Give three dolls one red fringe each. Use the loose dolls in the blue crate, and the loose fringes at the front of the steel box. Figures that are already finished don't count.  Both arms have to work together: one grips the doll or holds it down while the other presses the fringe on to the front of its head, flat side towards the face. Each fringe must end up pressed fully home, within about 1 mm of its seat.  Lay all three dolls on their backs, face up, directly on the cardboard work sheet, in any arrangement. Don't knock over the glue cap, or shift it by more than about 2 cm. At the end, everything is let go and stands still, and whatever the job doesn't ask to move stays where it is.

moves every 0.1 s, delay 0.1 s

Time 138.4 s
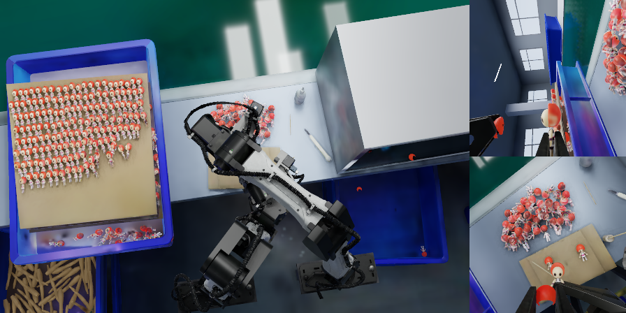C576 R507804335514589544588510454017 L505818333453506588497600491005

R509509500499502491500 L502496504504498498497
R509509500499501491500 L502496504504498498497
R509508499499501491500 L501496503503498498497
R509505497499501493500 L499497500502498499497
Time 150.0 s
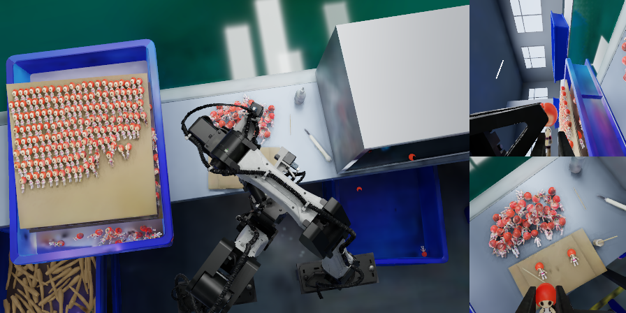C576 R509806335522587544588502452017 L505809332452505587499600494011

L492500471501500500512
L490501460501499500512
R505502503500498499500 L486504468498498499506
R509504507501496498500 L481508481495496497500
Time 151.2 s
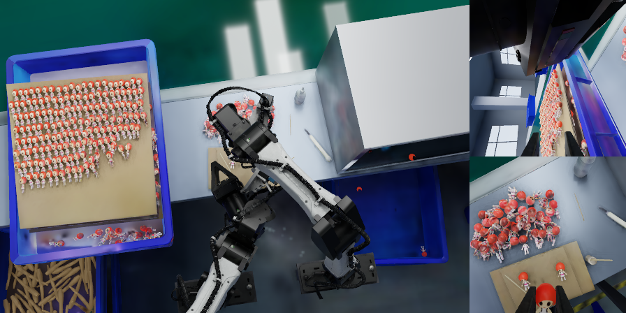C576 R520813340515591537595497468017 L486799318452521585529595492022

R507491498500486503500 L462513474484495481500
R504492494503487503500 L466518475484495480500
R501498490508488502500 L472525481485495479500
R498501492513490503500 L478526488487495478500
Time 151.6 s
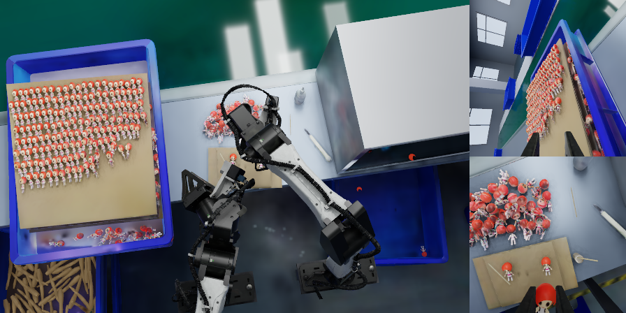C576 R524814336512593534598496478017 L473795312450534580547588493022

R492505495518492503500 L483522495489494477500
R485507499523492503500 L486517500491494476500
R478508503526494503500 L487515504491493476500
R475509506528497503500 L487515505492493475500
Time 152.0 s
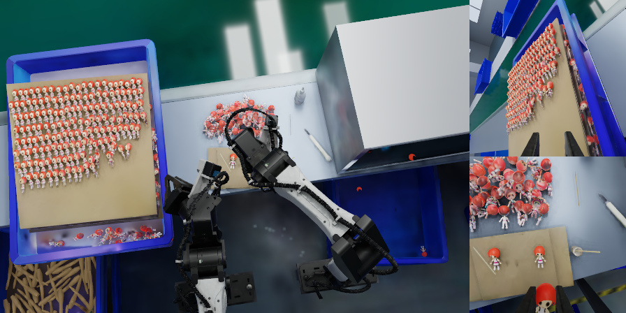C576 R524823327508590542599496490017 L464796310452549572568573496022

R471508509529500504500 L487514505492493475500
R469508509529503505500 L487513504493494475500
R473508512526507506500 L488514503493495476500
R477511514522510506500 L488514502494496477500
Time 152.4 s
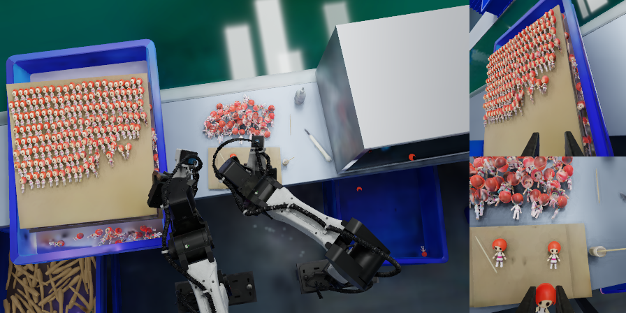C576 R517831322506581558600496495017 L457795312458562566584555502022

R486517516515513505500 L490515501494497479500
R492519516510515505500 L492517499494498481500
R495515514508514505500 L495517498494500483500
R495511513507512504500 L496516498494500485500
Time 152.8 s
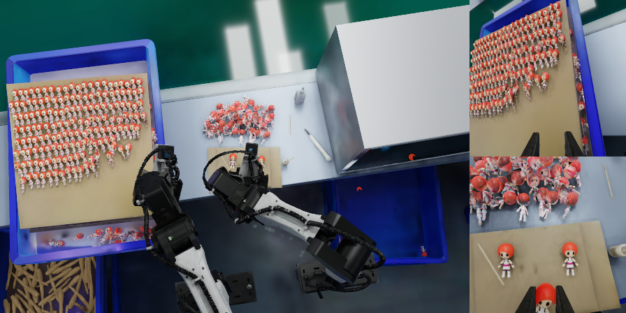C576 R514839323511578561599498486017 L452795313465569564591540507022

R495505512507509504500 L498516499494501488500
R494501512507507503500 L499516499494501490500
R493501512507507503500 L502516498494501492500
R494505512506507502500 L502515498495501494500
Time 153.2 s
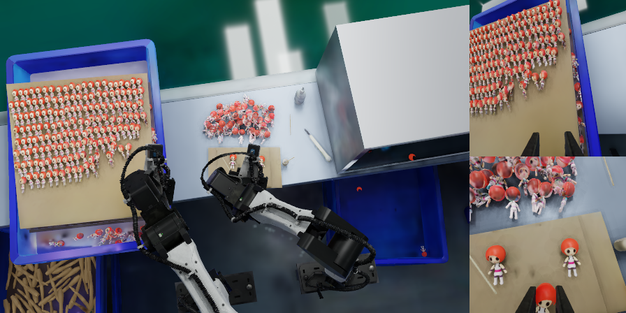C576 R515843323514579560598499480017 L450795313471571563594532507022

R493505512506507502500 L503515498495501495500
R492502513506506503500 L502515498495501496500
R491498513507506503500 L501515498494501497500
R490497514507505503500 L501515498494501497500
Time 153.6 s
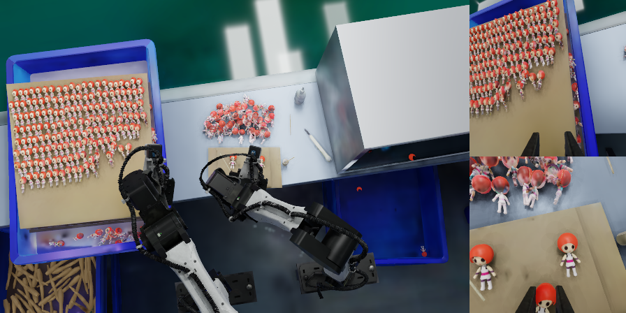C576 R515846323516579559597497476017 L451795313472572564595531507022

R491497513507505503500 L500513498495501497500
R492498512507504502500 L500508498497501499500
R492498512506504502500 L500504498
R492498511506503502500 L501502499
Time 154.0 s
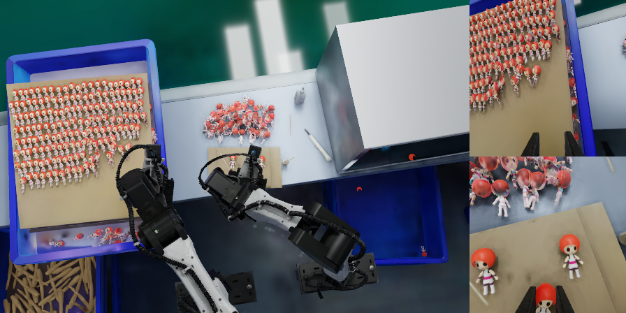C576 R515846323517579559597499474017 L451798312474575561596528506022

R492498511506503502500 L501502500
R493498510505502501500 L501502500
R493498510505502501500 L501502500
R494498508505502501500 L501502500
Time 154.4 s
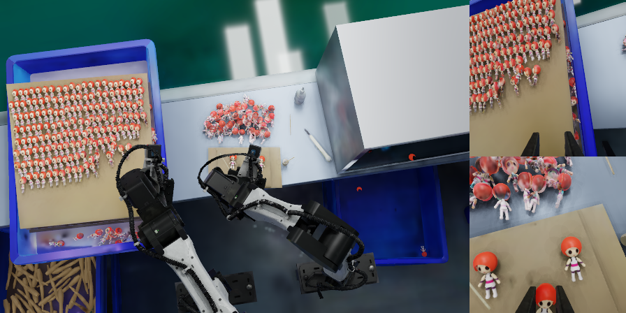C576 R514846324517578560596500473017 L451798312474575561596529505022

R496498506503501501500 L501502500
R497498503 L501502500
R498498501 L500502499
L500502499
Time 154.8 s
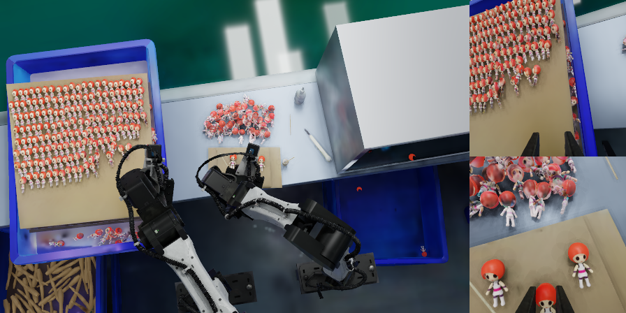C576 R513846326517576562596501472017 L451798312474575561596529505022

L500502499
hold
hold
hold
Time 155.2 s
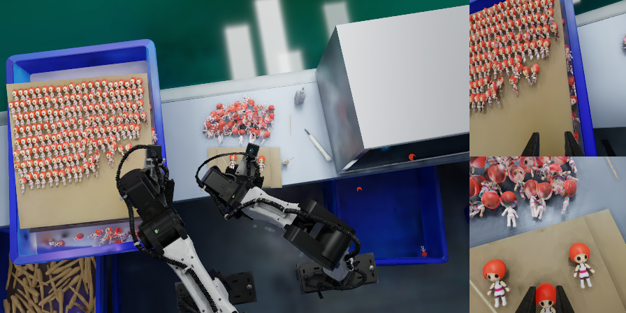C576 R513846326517576562596501472017 L451799312474576560596529505022

hold
hold
R501499500500500500514
R501499500500500500508
hold
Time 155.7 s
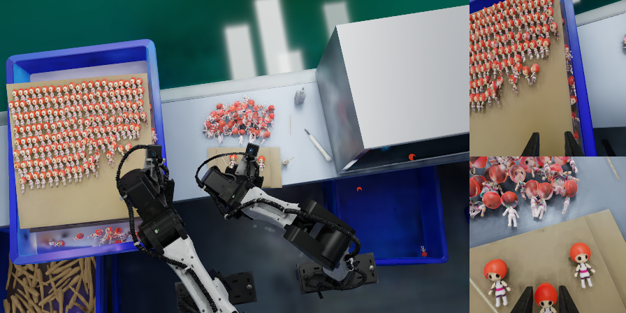C576 R513846326517576562596502472028 L451799312474576560596528505022

hold
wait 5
R501494500501498500500
R501488500502496500500
R501479500501498500500
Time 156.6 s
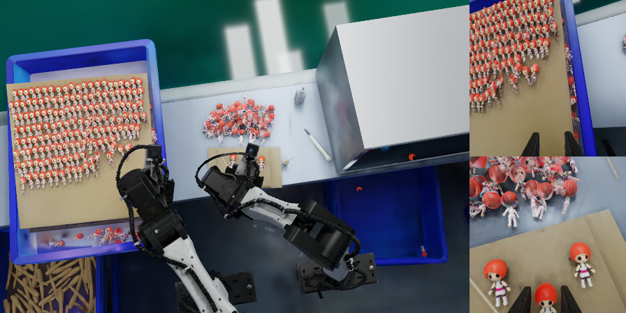C576 R513846326517576562596501472026 L451799312474576560596528505022

R501471500500501500500
R500476500498501500500 L511502499501496495500
R500483501495500500500 L521505498503492489500
R503492499492499500500 L532509496504488483500
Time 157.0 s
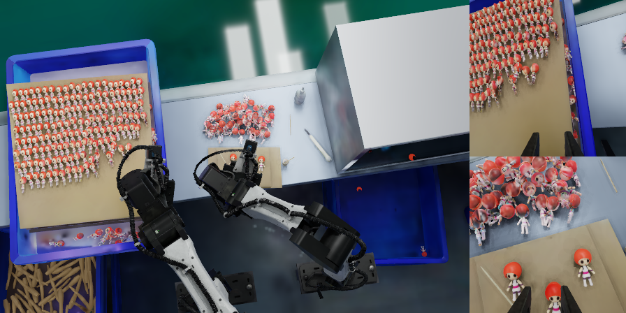C576 R511840327515576563596503473026 L453799312476575561596526506022

R502495498489498501500 L537511494504484479500
R501496499488498502500 L538515492503481476478
R499497499487497502500 L536518491502480474478
R498498498485496502500 L534521490502479474494
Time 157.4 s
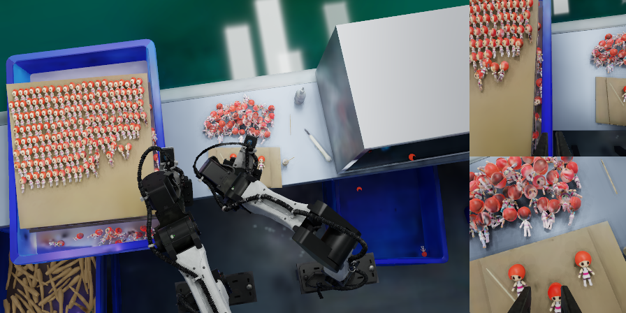C576 R511838328515580559596503472026 L465802312484575564599508515004

R498500497484495502500 L532521491502478474500
R498502497484494501487 L531522494502478474500
R499505495483494500487 L528520497503478475500
R498507495482494500493 L525521502504477475500
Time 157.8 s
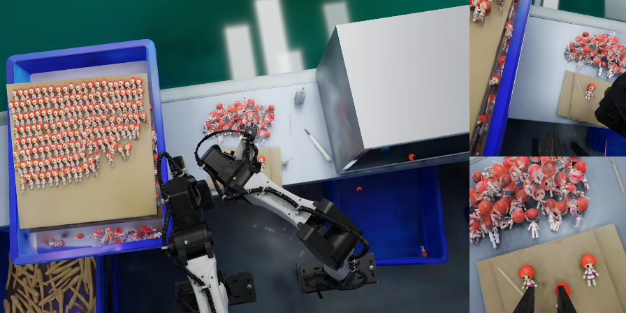C576 R509835330510585552596505473017 L478809309495577564594483528000

R498509495482494500500 L523520506506477476500
R498510494481494499500 L521520511507477476500
R498510493481493499500 L520520514508477476500
R496508492481493500500 L519520518509478476500
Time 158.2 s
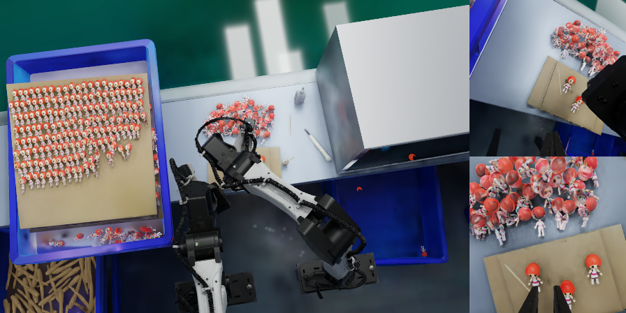C576 R507833333507591541597504477014 L490820309504576564580459544000

R497508492481494500500 L519519521510478477500
R497507492481494500500 L517517523511478477500
R496507492481494500500 L516516525511477476500
R497508492481494500500 L513517526510477476500
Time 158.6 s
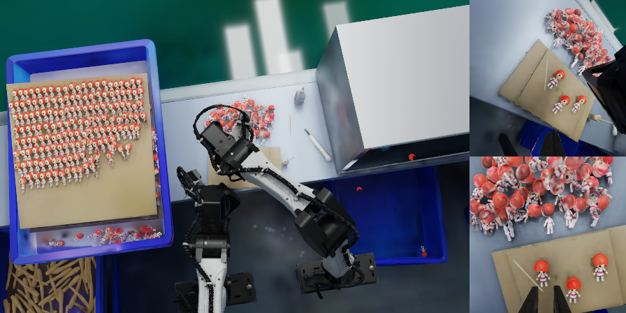C576 R505832334504595531598503480014 L498829312511572569561440552000

R497508492481494499500 L513516526510478476500
R497509492481494499500 L510513527510478476500
R497509491481494499500 L508511528511478475500
R499513490482495499500 L502509530511479475500
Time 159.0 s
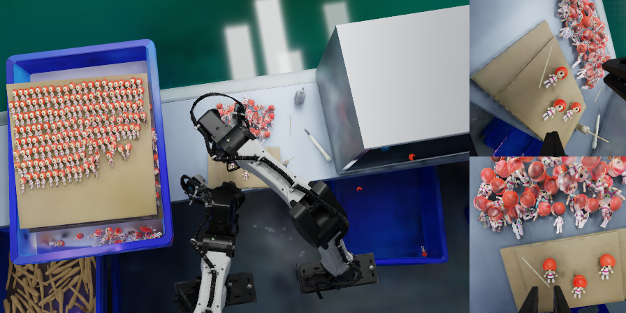C576 R502831336502598521599502483014 L503839316515567573535428560000

R500515490483496499500 L498507529510480477500
R502515489485496499500 L497500526510484482500
R502515489488497499500 L497496525510489488500
R503515489490498500500 L496496523508493493500
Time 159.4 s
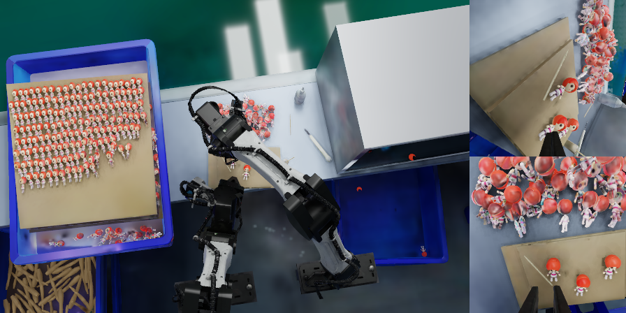C576 R501833337502599514599500485014 L504844320515563576516422561000

R502514490491498500500 L495500520506495496500
R502515490492498500500 L495501517504496497500
R503516491492499500500 L496500516504497498500
R503517491492499500500 L497500515504498498500
